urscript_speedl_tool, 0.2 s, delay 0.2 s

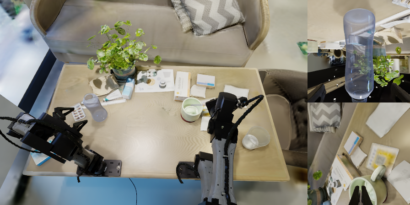R 252 728 389, 19 64 75, 42 64 -65, 5. L -352 762 353, 58 47 67, -76 0 65, 92. Camera 905, -2 88 48, 100 2 0

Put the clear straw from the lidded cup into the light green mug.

speedl(in_tool([-0.049, 0.037, 0.028, -0.07, -0.08, -0.06]), a=5) # right
rq_move(249) # right
speedl(in_tool([0.000, 0.000, 0.000, 0.00, 0.00, 0.00]), a=5) # left
rq_move(0) # left
